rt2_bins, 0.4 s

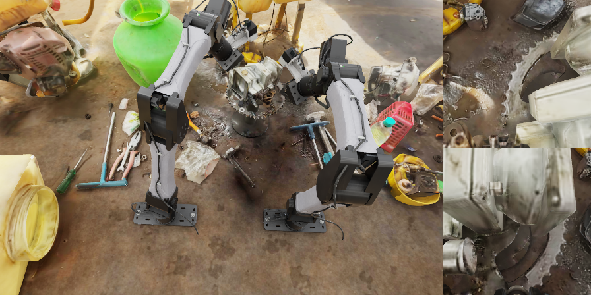R 353 -155 233, 50 41 -77, 64 -77 1, 18. L 434 4 255, 33 -48 -81, -83 -56 -1, 0. Camera -198 37 855, 47 0 -88, 4 -100 2

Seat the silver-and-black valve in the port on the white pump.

0 111 133 166 118 140 112 216 128 128 128 128 128 128 255
